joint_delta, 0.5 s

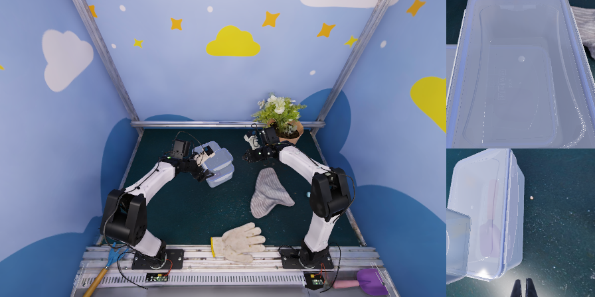R joints 20 107 84 -31 -27 5, 423 -68 142, 33 59 -74, 48 -78 -41, 0. L joints -15 90 63 -25 31 36, 358 114 147, 36 -63 -69, -87 -49 -1, 84. Camera -124 52 876, 64 -1 -77, 0 -100 1

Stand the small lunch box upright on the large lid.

L554591610458537546459
